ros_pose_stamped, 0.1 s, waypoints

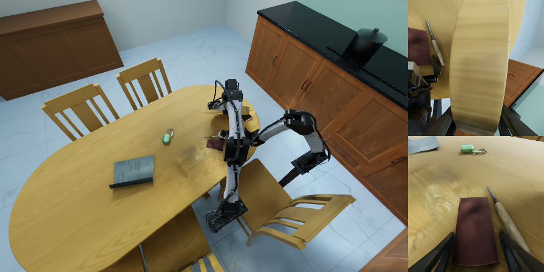R 373 115 13, 56 61 -57, 73 -68 -1, 75. L 450 38 231, 40 -28 -87, 75 -45 49, 52. Camera -84 501 1007, 48 -27 -84, -49 -87 0
right_pose: {position: {x: 0.3735, y: 0.1148, z: 0.0133}, orientation: {x: -0.812, y: -0.353, z: -0.424, w: 0.188}}
right_gripper: {position: 0.0751}
left_pose: {position: {x: 0.4502, y: 0.0381, z: 0.2311}, orientation: {x: 0.844, y: 0.474, z: 0.111, w: 0.226}}
left_gripper: {position: 0.0519}

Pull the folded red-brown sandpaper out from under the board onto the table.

right_pose: {position: {x: 0.3731, y: 0.1113, z: 0.0085}, orientation: {x: -0.815, y: -0.359, z: -0.418, w: 0.180}}
right_gripper: {position: 0.0612}
left_pose: {position: {x: 0.4625, y: 0.0368, z: 0.2477}, orientation: {x: 0.827, y: 0.484, z: 0.145, w: 0.247}}
left_gripper: {position: 0.0478}
